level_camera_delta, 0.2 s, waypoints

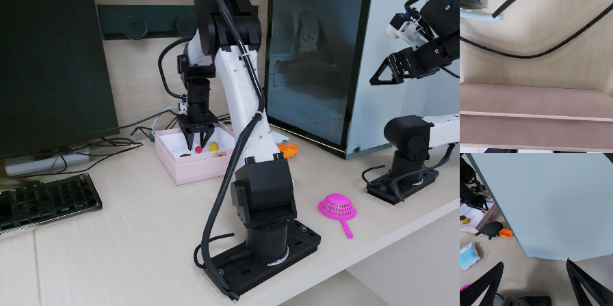R 370 147 771, -47 55 69, 82 -3 58, 92. L -96 354 856, -9 98 17, 88 0 48, 34. Camera 377, 0 41 91, 100 0 0

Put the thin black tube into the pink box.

R500500500 L499491502500500500501
